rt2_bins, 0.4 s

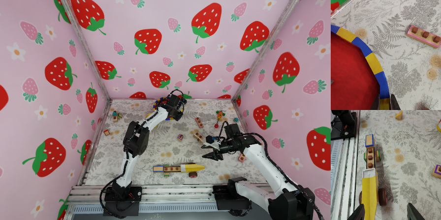R 171 -140 189, 4 81 -59, 99 -12 -10, 50. L 469 -31 136, 43 -44 -79, -73 -68 -2, 12. Camera -114 86 904, 63 -2 -78, -2 -100 2

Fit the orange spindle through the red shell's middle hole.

0 163 118 140 111 147 98 114 116 159 133 131 130 139 255
